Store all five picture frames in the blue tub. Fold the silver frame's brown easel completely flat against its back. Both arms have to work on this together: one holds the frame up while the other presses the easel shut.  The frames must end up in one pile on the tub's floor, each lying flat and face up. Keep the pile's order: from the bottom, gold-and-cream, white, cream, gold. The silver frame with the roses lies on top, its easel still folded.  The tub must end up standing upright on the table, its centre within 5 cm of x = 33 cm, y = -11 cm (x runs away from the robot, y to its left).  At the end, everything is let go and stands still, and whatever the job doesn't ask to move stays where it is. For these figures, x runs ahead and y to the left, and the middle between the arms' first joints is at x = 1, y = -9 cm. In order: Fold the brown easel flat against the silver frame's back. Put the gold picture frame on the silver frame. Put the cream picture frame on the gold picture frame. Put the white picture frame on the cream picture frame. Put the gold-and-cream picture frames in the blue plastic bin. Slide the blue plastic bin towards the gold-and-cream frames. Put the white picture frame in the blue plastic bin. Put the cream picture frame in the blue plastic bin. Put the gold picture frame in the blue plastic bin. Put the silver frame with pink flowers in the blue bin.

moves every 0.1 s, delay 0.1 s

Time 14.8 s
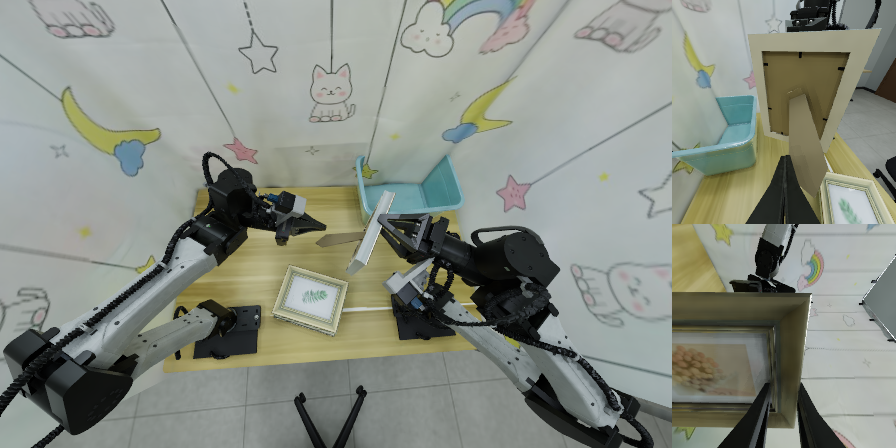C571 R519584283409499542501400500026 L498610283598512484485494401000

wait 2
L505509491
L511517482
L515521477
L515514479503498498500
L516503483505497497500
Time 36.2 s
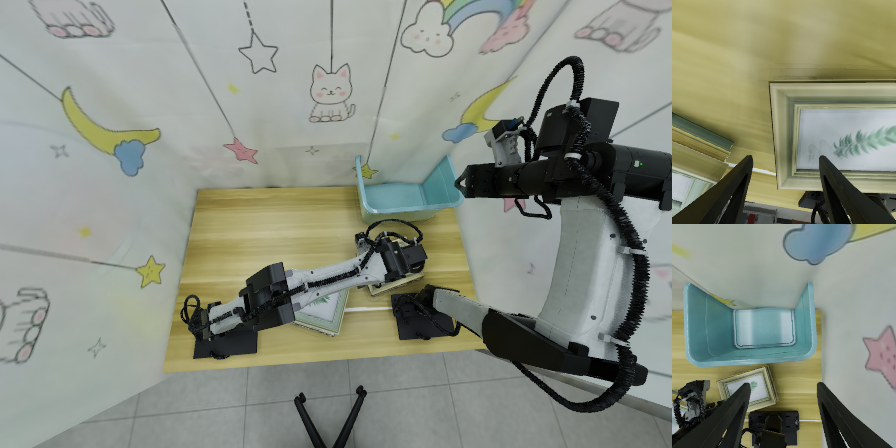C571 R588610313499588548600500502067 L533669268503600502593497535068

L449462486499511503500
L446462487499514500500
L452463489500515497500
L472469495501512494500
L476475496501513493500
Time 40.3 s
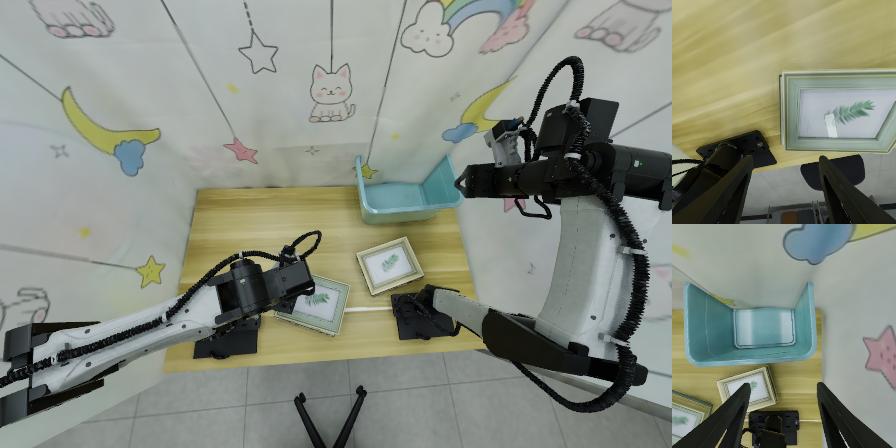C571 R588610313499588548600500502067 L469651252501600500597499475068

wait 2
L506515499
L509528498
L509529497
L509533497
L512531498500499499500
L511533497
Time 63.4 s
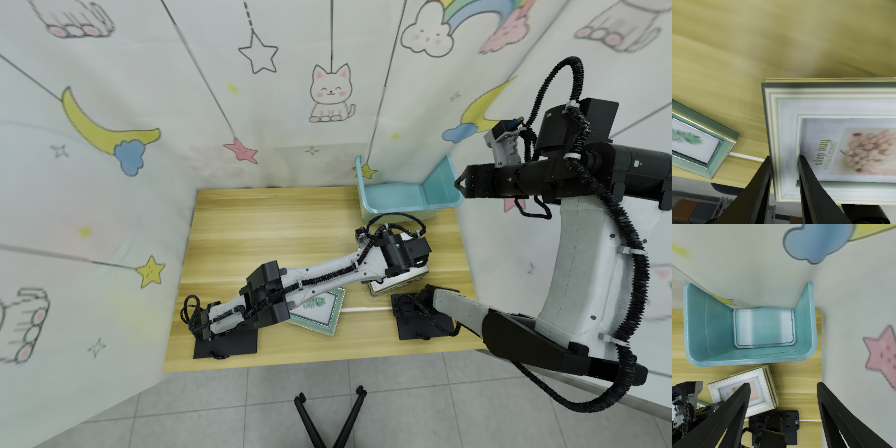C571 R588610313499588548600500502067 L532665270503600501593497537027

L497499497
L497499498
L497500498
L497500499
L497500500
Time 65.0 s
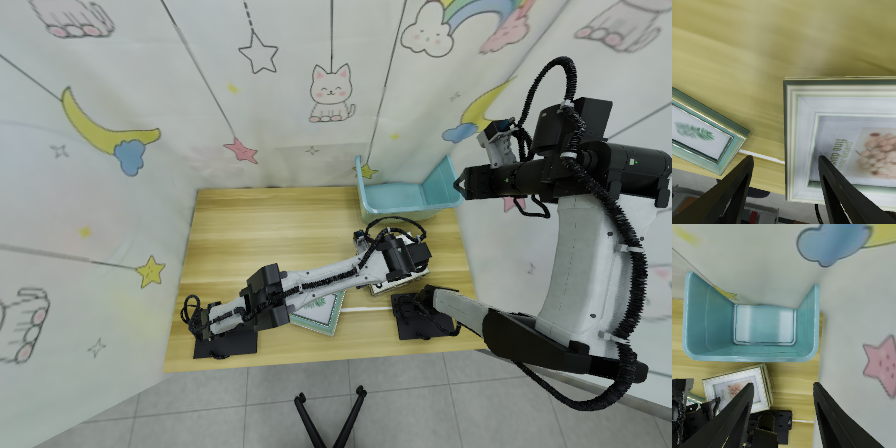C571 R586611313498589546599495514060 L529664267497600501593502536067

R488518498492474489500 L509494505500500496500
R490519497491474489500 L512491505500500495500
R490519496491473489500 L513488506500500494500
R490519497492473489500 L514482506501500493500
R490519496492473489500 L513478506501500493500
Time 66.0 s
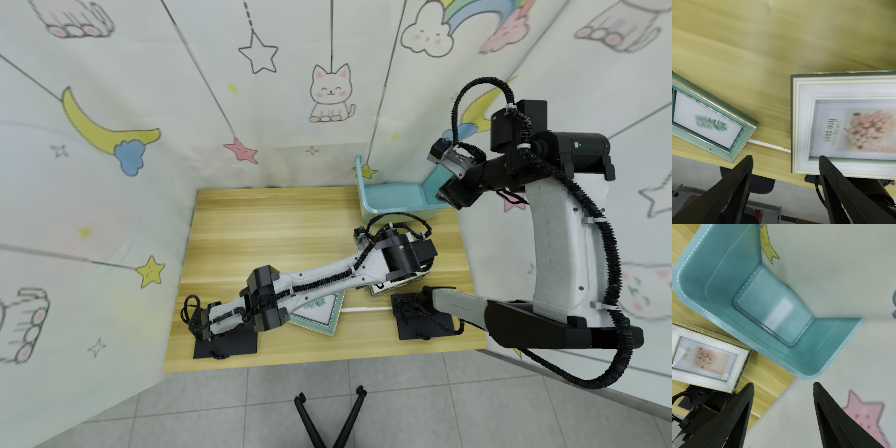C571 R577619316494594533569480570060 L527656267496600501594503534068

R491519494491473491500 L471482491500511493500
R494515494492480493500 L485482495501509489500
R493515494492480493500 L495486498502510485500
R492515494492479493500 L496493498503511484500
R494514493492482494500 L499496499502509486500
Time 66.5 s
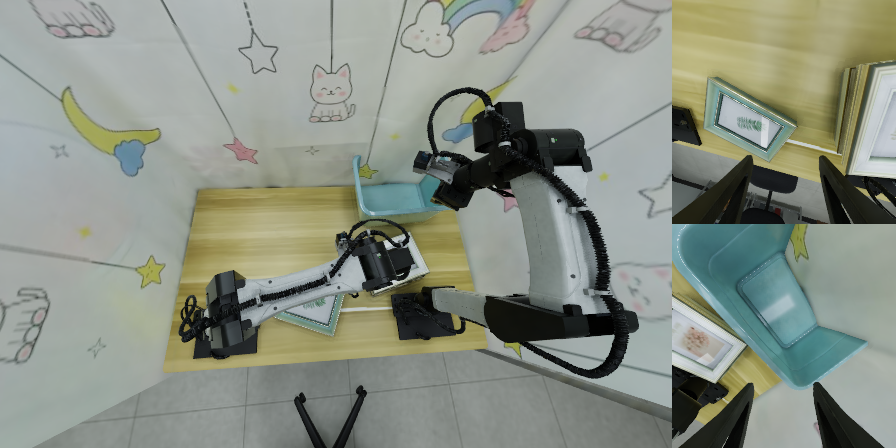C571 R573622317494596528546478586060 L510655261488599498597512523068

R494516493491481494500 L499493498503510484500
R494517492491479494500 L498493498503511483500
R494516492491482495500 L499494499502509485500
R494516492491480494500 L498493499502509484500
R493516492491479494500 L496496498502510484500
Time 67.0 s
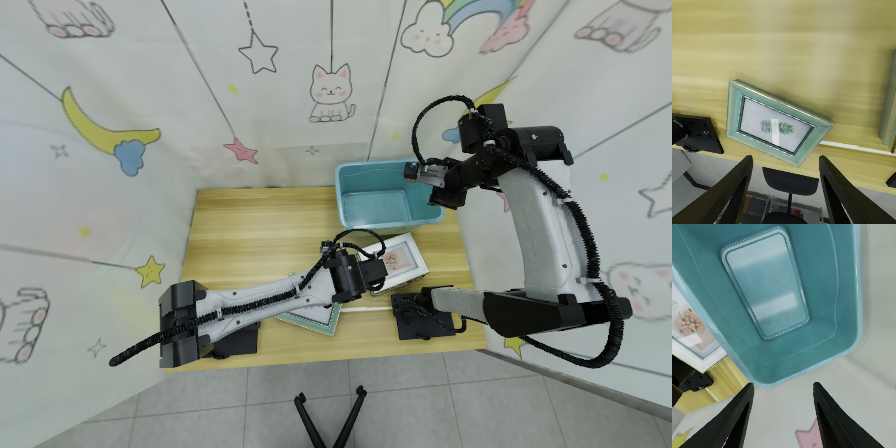C571 R570625318495597523525479595060 L498657256488599498599513510068

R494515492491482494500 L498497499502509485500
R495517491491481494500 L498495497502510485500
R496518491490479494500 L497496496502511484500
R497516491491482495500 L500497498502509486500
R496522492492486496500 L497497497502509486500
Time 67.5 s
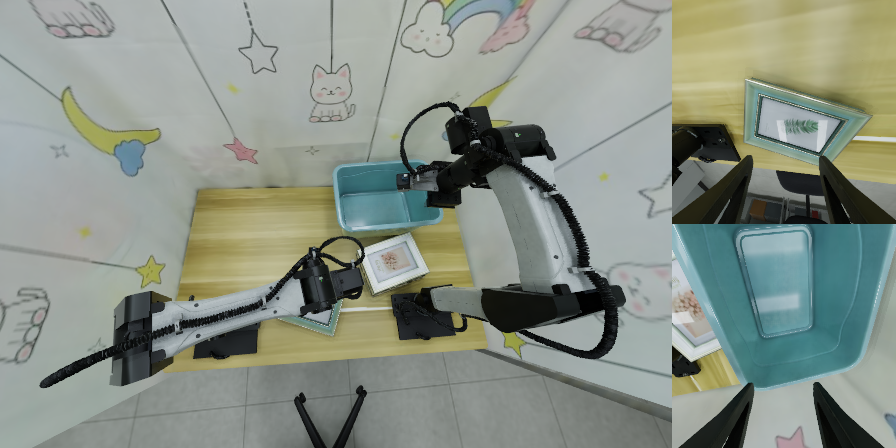C571 R567629318495598518503482598060 L485659251489599498599511498068

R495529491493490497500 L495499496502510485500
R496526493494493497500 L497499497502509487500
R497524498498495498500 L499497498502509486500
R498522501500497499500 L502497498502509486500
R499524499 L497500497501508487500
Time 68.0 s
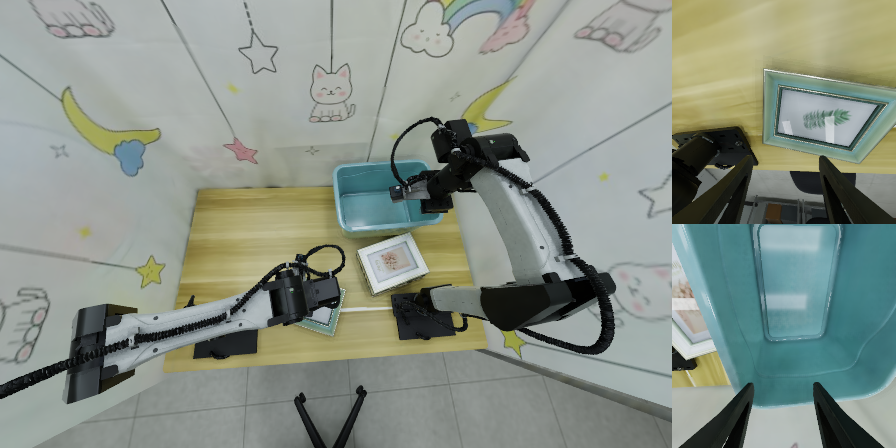C571 R566638316497599510493490599060 L475661247490600498599509487068

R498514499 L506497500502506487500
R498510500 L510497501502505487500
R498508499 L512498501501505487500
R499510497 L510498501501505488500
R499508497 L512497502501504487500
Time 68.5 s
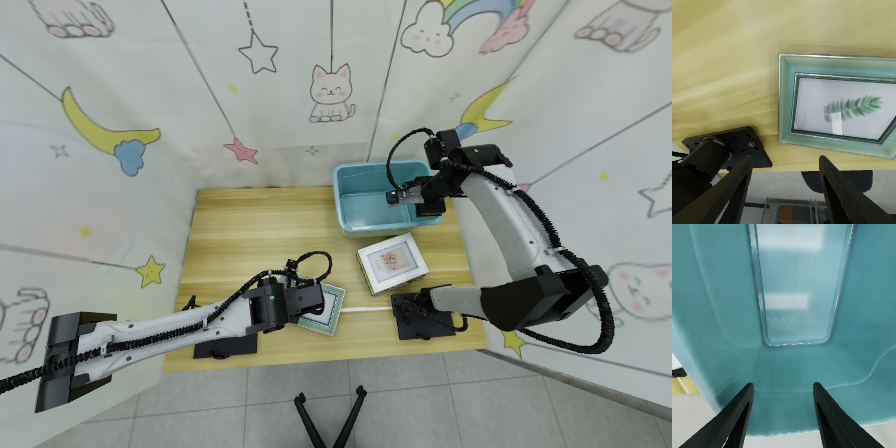C571 R566645317497599510493490599060 L468662245490600498597509479068

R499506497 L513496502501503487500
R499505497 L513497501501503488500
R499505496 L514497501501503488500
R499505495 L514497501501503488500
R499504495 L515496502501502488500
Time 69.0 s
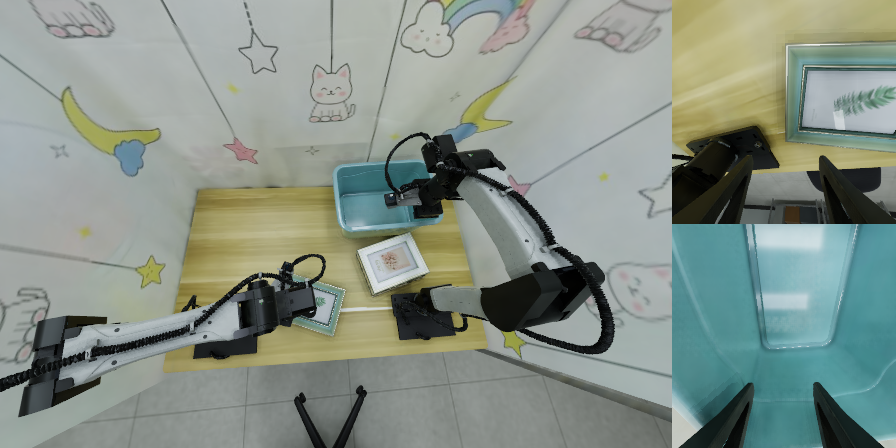C571 R566649317497599510493490599060 L464663243491600498596508475068

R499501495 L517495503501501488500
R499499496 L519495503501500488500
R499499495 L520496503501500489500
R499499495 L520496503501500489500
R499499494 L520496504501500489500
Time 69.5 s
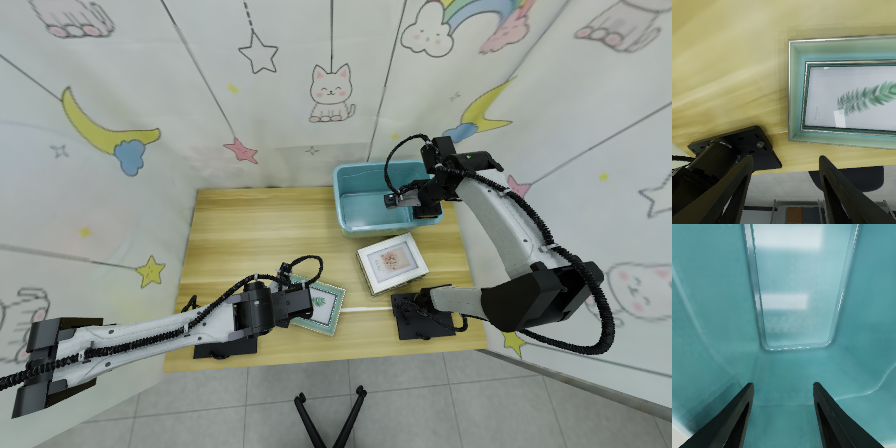C571 R566650317497599511493489599060 L463663243492600499596507473068

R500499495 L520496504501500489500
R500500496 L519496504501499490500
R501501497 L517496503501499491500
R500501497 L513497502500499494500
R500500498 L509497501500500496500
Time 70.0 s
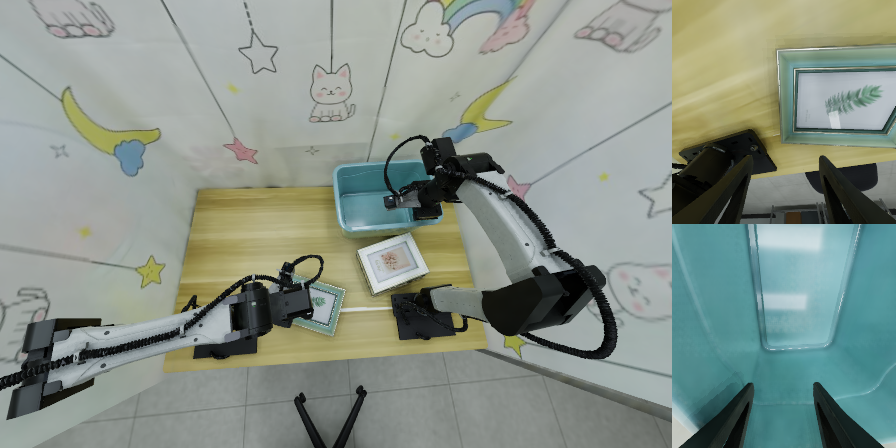C571 R565649316497599511491488599060 L466663244498600500596502473068

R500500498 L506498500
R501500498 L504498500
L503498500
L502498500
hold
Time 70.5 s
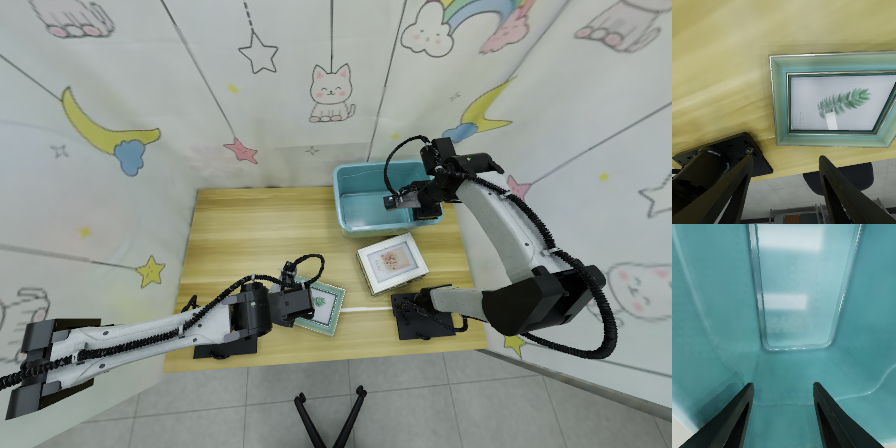C571 R565649316497599511491489599060 L468662244501600501596499473068

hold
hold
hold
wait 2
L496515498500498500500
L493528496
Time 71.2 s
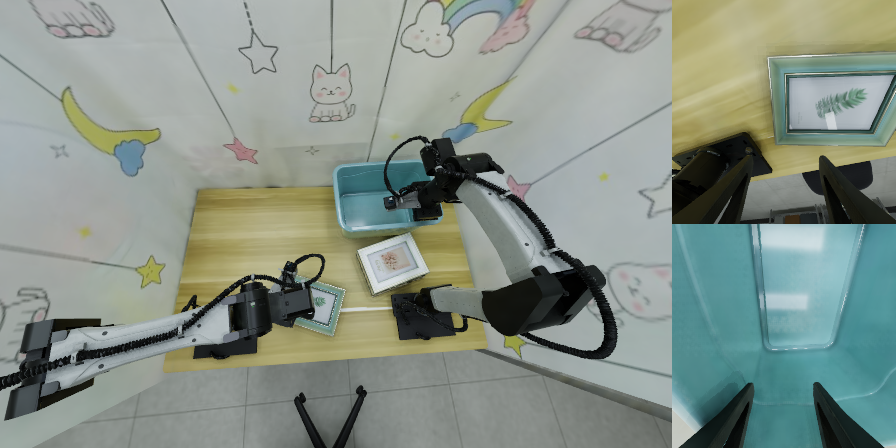C571 R565649316497599510491490599060 L469662244502600501596499473068

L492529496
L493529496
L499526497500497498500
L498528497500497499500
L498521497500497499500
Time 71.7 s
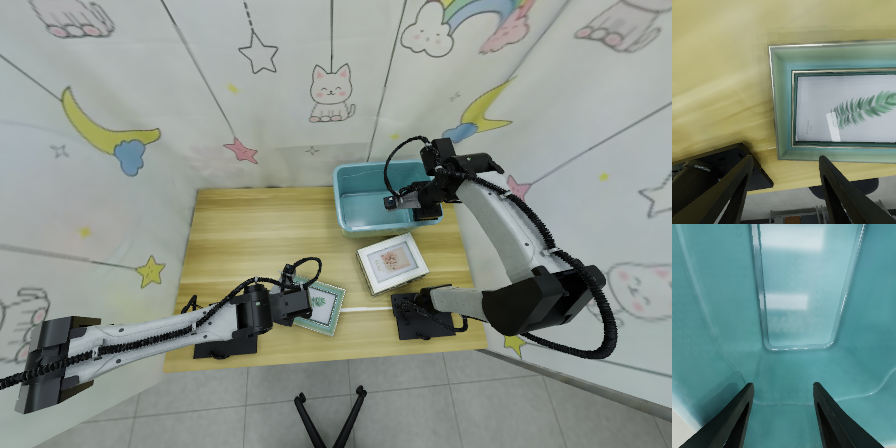C571 R565649316497599510491490599060 L466671243501600500596499473068

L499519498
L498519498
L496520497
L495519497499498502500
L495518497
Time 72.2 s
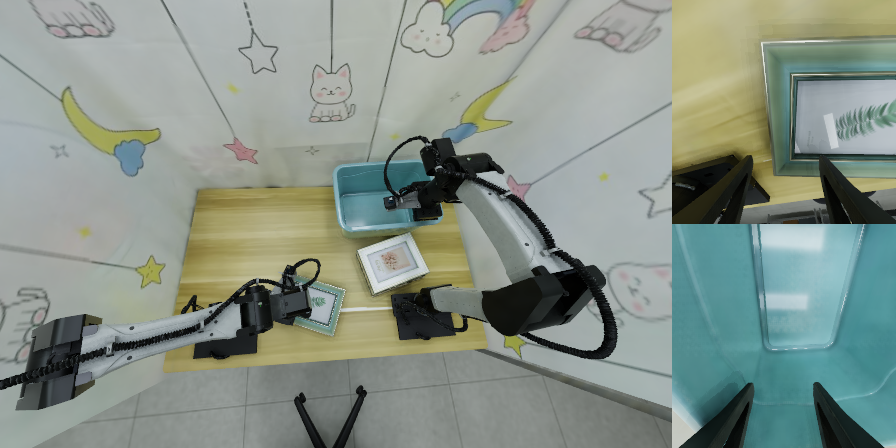C571 R565649316497599510491490599060 L467676243503600501596497474068

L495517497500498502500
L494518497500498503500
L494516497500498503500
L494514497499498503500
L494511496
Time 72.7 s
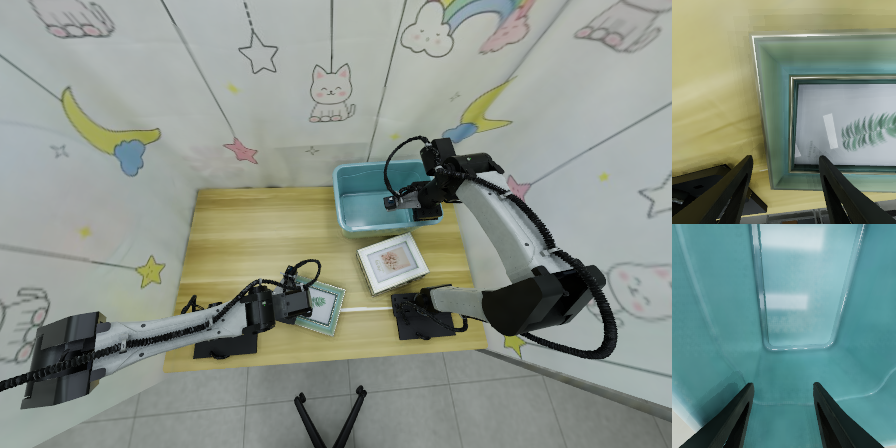C571 R565649316497599510491490599060 L467679243504600500597497474068

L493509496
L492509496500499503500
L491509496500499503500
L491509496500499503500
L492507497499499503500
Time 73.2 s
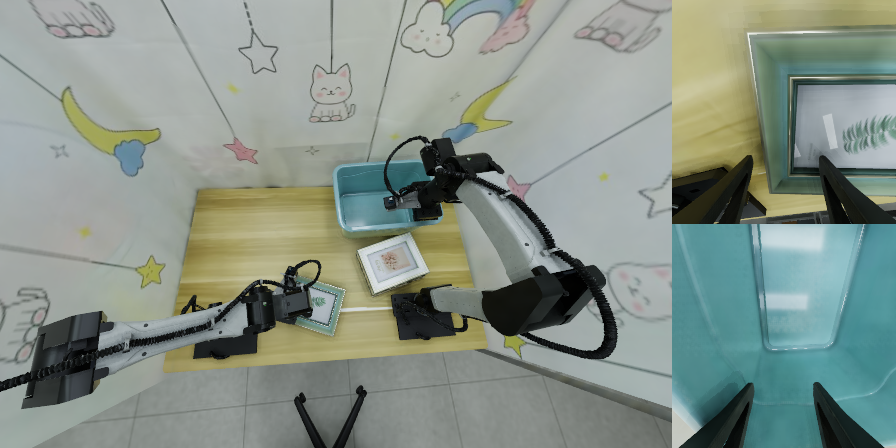C571 R565649316497599510491490599060 L467680243504600500597497475068

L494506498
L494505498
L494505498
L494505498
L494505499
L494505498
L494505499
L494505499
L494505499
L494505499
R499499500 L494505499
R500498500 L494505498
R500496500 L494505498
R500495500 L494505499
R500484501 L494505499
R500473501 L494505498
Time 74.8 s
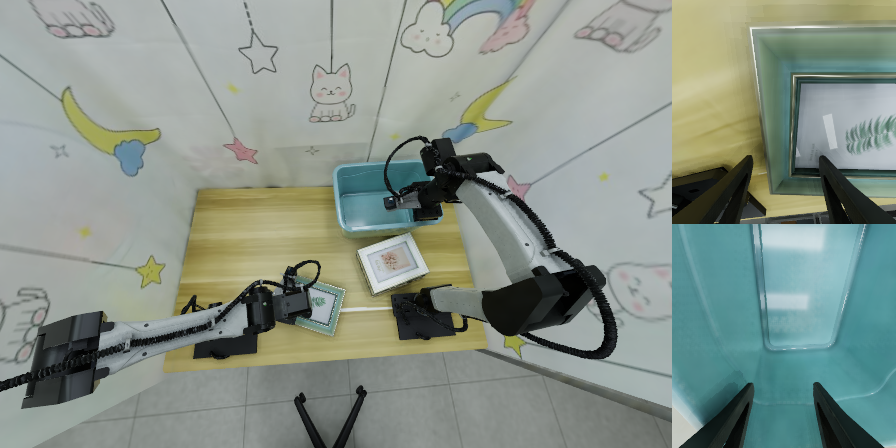C571 R565649315497599510491490599060 L467681243503600500597497475068

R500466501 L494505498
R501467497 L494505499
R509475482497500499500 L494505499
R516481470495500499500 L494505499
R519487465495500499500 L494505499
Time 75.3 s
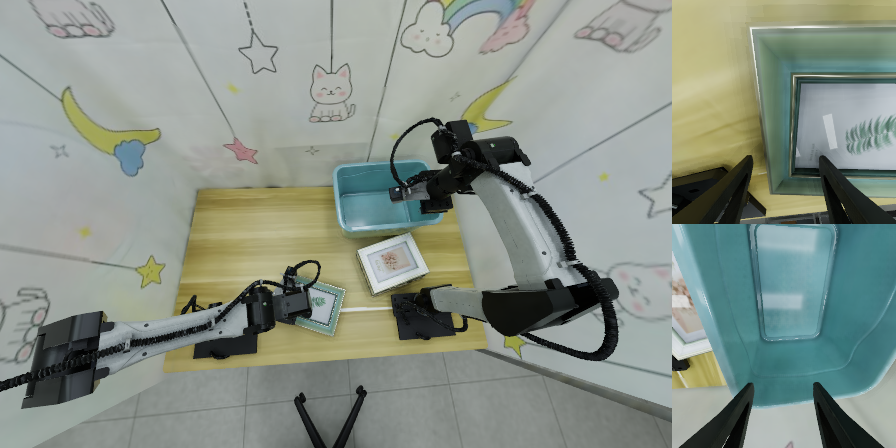C571 R566636316497599514491486599060 L467681243503600500597497475068

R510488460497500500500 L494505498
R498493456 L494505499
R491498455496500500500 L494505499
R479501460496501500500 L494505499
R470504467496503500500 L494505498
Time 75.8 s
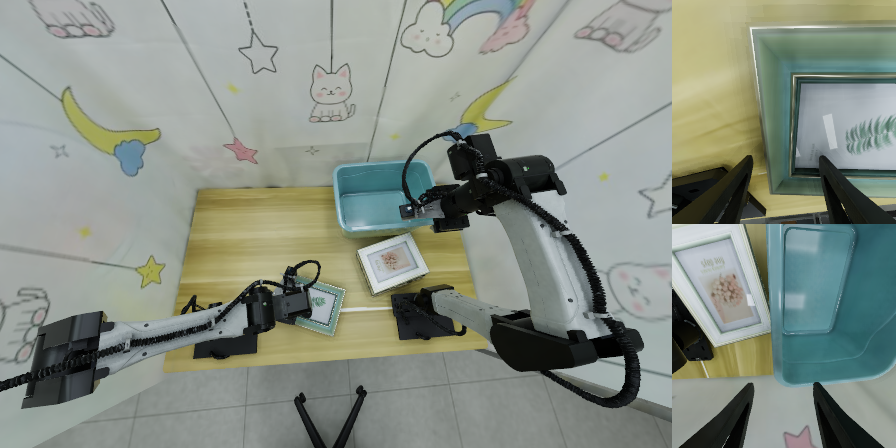C571 R567630302497599514489485598060 L467681243503600500597497475068

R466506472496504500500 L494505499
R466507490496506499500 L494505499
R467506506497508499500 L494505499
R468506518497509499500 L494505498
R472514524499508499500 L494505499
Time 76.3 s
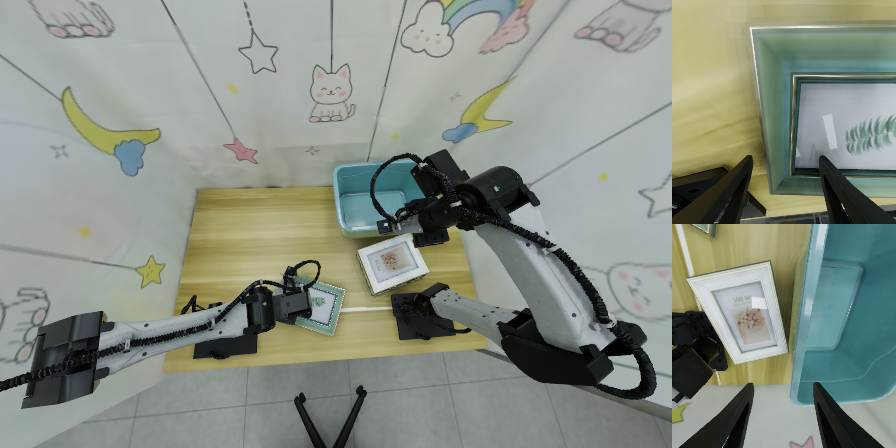C571 R553631295497599511486489598060 L467681243503600500597497475068

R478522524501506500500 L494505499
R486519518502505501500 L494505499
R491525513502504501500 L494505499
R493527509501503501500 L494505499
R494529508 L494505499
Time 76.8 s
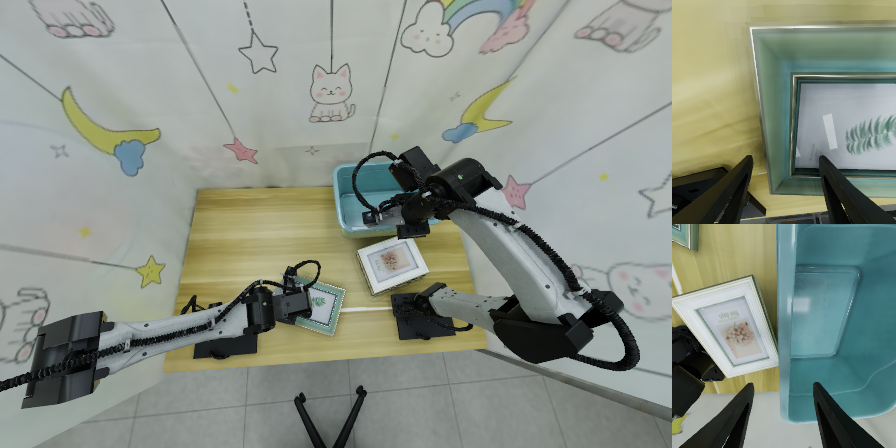C571 R548637299498600509491491599060 L467681243503600500597497475068

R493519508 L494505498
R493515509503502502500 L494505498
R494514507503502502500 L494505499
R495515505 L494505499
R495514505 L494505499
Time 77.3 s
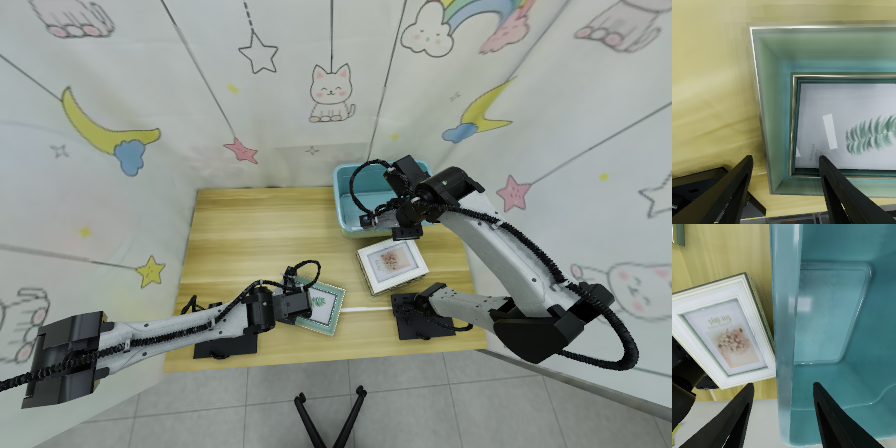C571 R548644300499600509491491599060 L467681243503600500597497475068

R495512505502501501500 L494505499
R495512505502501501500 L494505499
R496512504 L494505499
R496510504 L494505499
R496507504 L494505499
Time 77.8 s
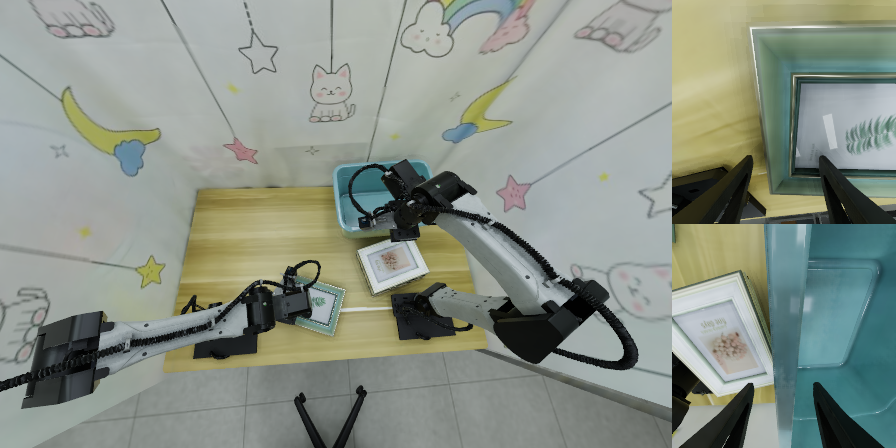C571 R548648300499600508491492599060 L467681243504600500597497475068

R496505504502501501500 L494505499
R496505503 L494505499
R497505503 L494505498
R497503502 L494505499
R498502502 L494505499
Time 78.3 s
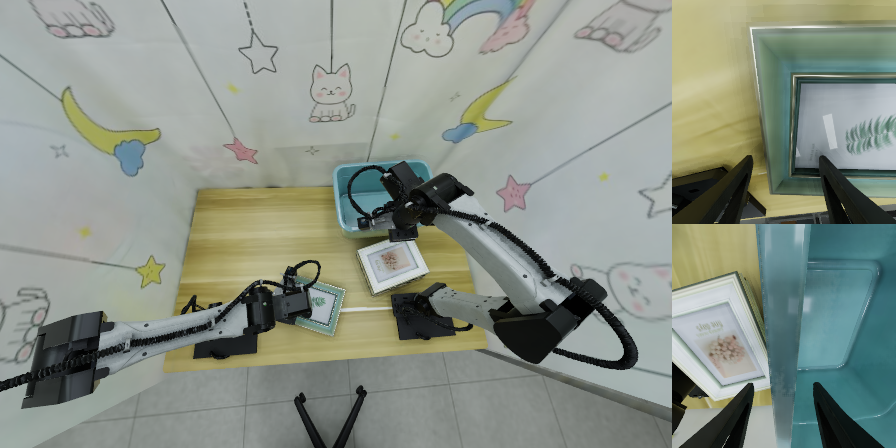C571 R547649301498600509491490599060 L467681243504600500597497475068

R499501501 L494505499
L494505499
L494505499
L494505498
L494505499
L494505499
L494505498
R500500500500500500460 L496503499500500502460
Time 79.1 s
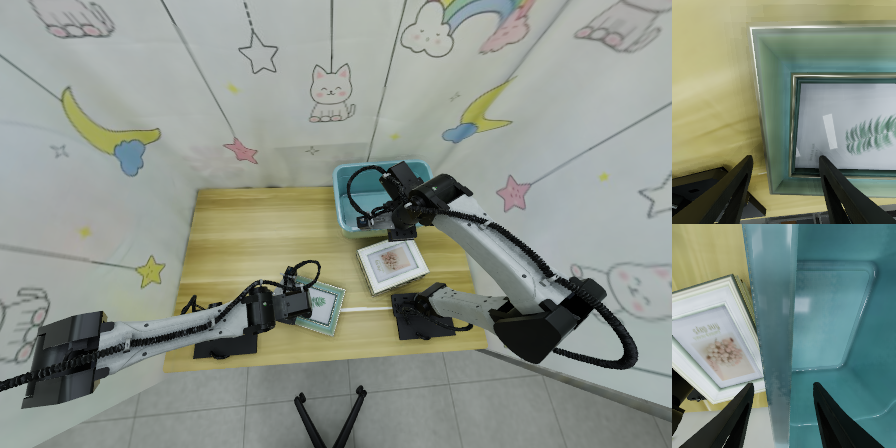C571 R547649301498599510492489599060 L467681243504600500597497475068

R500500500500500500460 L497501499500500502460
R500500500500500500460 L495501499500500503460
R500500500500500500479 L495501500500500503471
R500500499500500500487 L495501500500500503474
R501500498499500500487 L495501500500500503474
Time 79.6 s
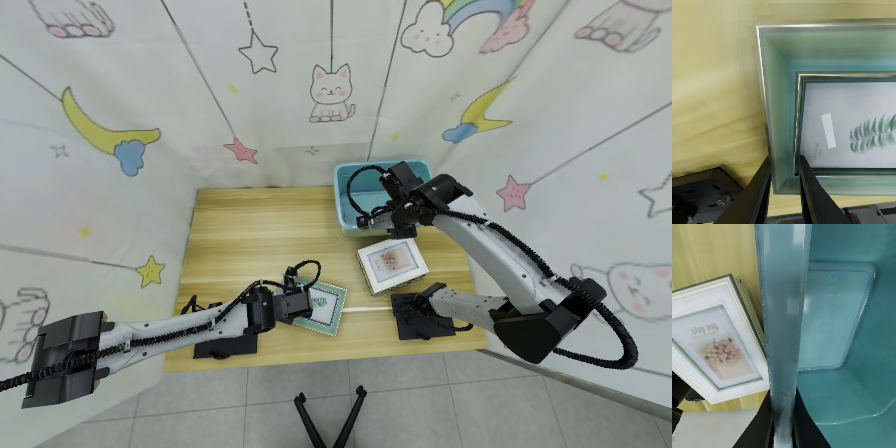C571 R547649302498599511492489599013 L468680243504600500597496476027

R501500498499500500487 L495488500500500503474
L495475500500500503490
L491463507500497503490
L490454515501494502490
L491459516501495499490
L486463522501493500490
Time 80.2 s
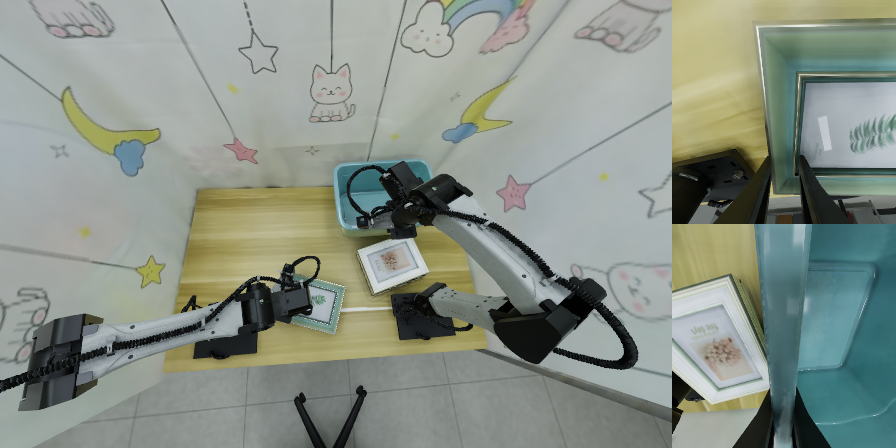C571 R547649302498599511492489599013 L466673245502600499598498480027

L480467526501493501490
L478464531501491501490
L486470523501495499490
L486469523502496498490
L484469525502496499490
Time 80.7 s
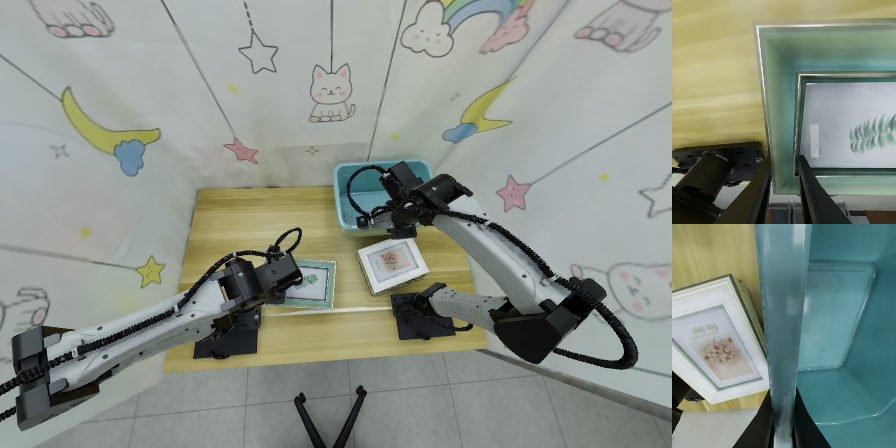C571 R547649302498599511492489599013 L461664255500600498600500495027

L481464532502492499490
L487470523502496498490
L485471522502497499490
L482472523500496501490
L480467530500492501490
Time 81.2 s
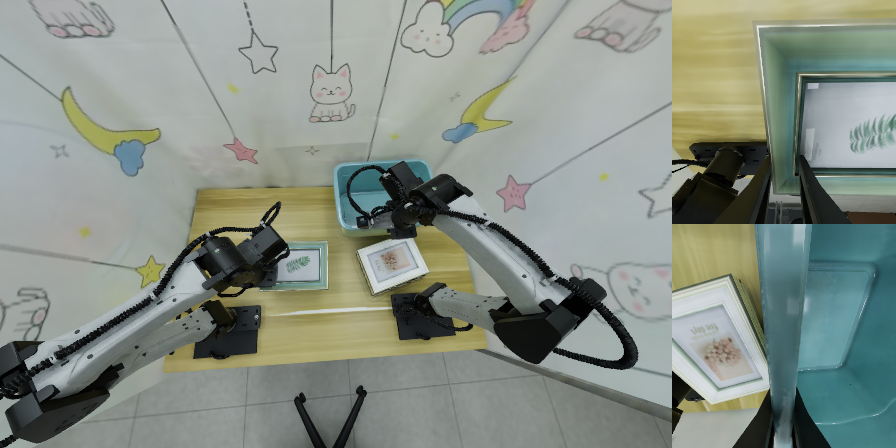C571 R547649302498599511492489599013 L456655265502600499600498507027

L486474522501495500490
L485474520501496501490
L482472522500495501490
L479467530500491501490
L485474523501495500490
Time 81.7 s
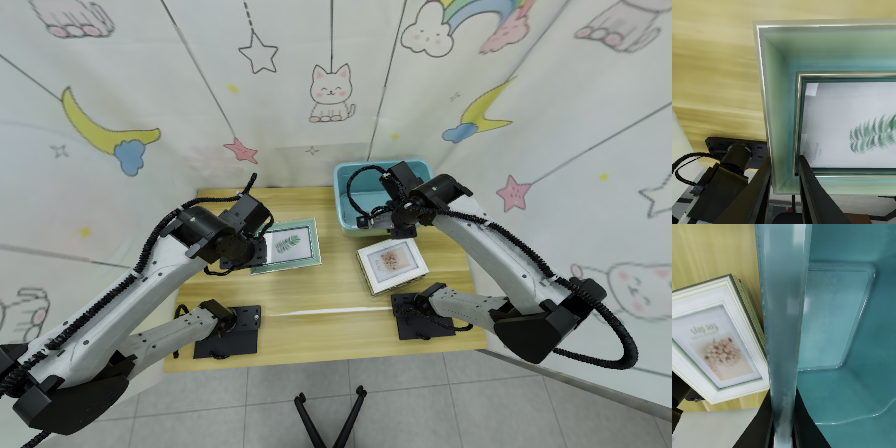C571 R547649302498599511492489599013 L450646277502600499598498521027

L484475520501496501490
L482473520500495501490
L479467528501491501490
L484474521501494500490
R496494498 L484475519504494500490
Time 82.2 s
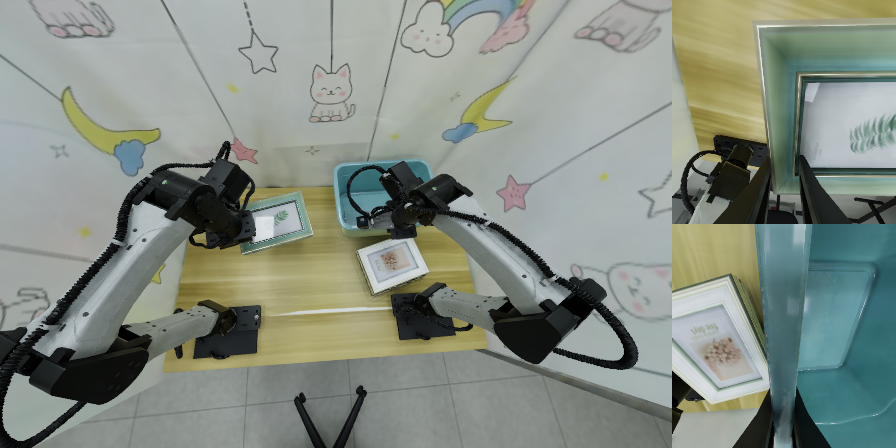C571 R547649302498599511492489599013 L445638289503600501594497534027

R492488497500498500490 L482473519506493499490
R489483496 L480469526509491498490
R475485494500495500490 L485475520508494499490
R461489496502492501490 L491485509505498500490
R454493501503492503490 L495491501
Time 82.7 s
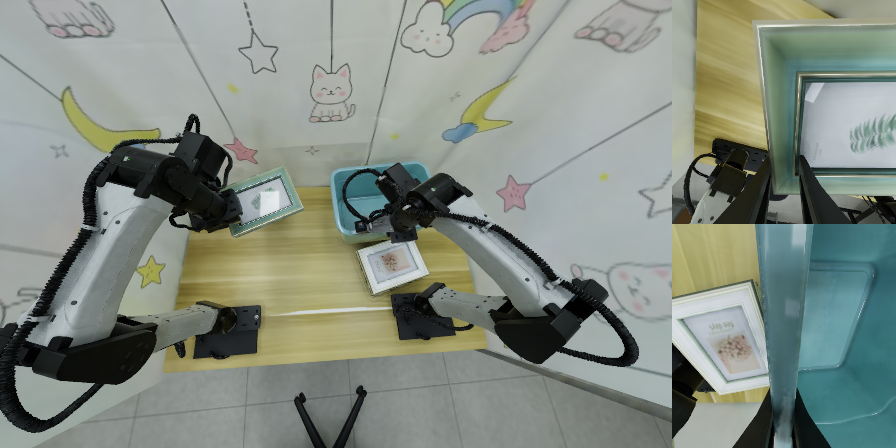C571 R544646297500600507487493599013 L439630297504600508589492544027

R450495503504493504490 L495492501
R449495504504494504490 L496492501
R449496504504494504490 L496492502
R446496504504493505490 L496493502
R446497504504493505490 L496494502
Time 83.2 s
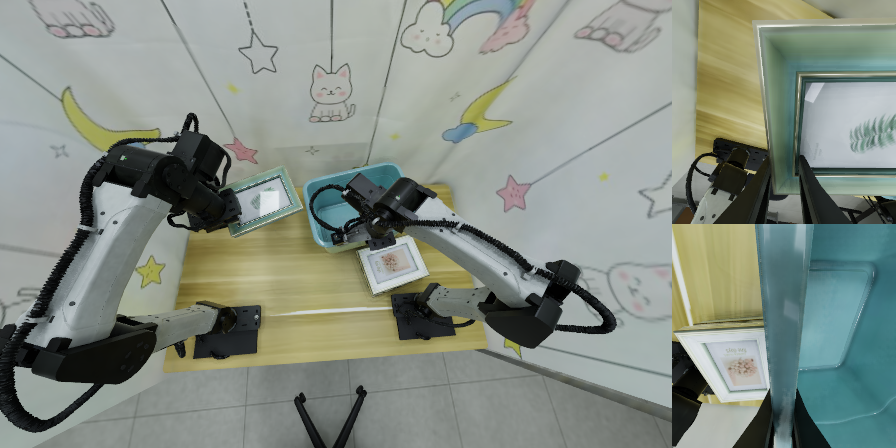C571 R528646293500600506474494596013 L439629297504600508590492544027

R446497504504493505490 L497497501
R450498504504493505490 L498498500
R456499505504494505490
R461500506504495505490
R465500506504496505490
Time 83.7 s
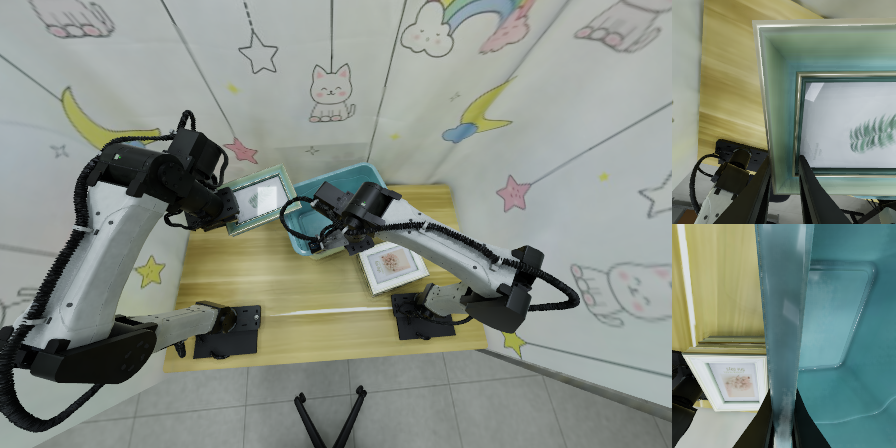C571 R514646291500600507464494593013 L438629297504600509590493543027

R467501506504497505490
R472501507503497505490
R476503508503498505490
R478506509503499505490
R478509508503499505490
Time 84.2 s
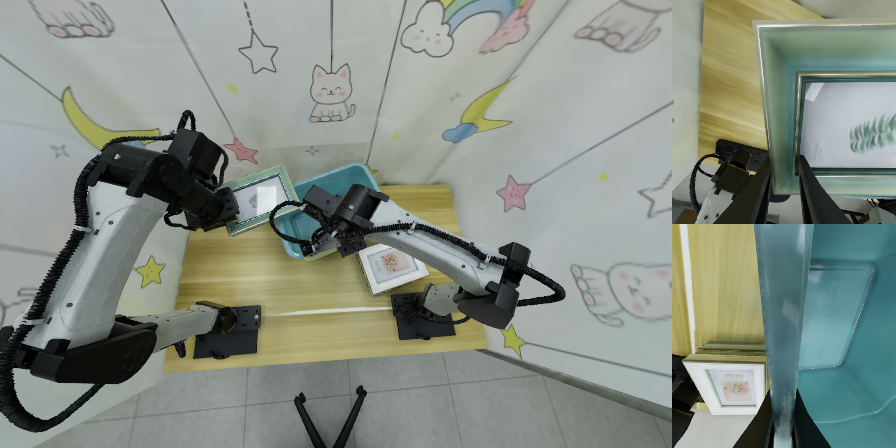C571 R510646290499600507462493592013 L438629297504600509590493543027

R478512508503499505490
R478514508503498505490
R478514508503498505490
R480512507503499504490
R482511507502499504490
R483510507502499503490
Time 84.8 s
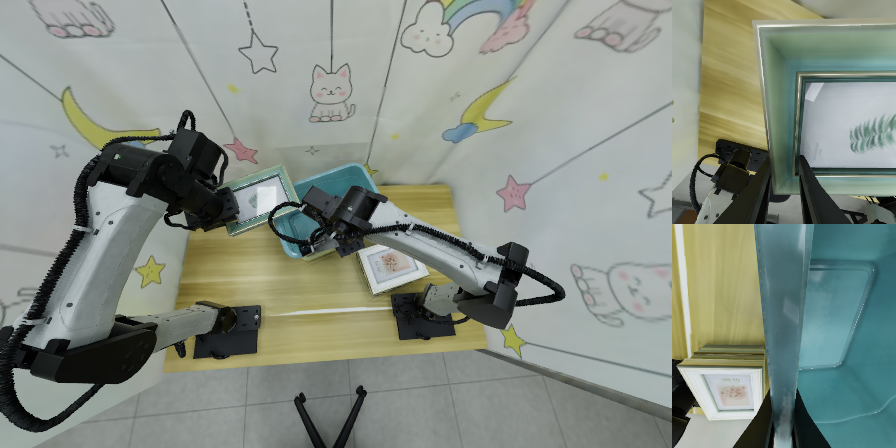C571 R509647290498600508462492592013 L438629297504600509590493543027

R483510507502499503490
R483510506502499503490
R485509506502499503490
R489507504
R493505502
